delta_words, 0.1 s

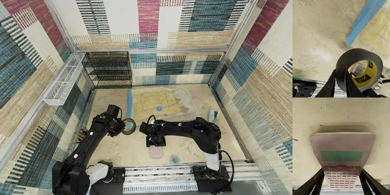R 47 852 292, 2 100 -2, 100 -1 5, 76. L -175 739 352, 17 95 28, 76 -30 57, 21. Camera 874, -2 77 64, 100 2 0

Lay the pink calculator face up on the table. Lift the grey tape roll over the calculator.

R down 1 away 4 cw 1 close 7 L right 4 up 3 away 15 tipaway 2 ccw 1 close 5
